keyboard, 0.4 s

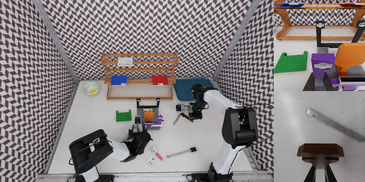R 320 811 438, -10 99 -6, 19 8 98, 17. L -11 782 400, 0 26 97, 100 0 0, 16. Camera 875, -2 77 64, 100 2 0

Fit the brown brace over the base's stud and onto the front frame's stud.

R> a38 r6 w18 i4 q3 j15 x17 L> x16
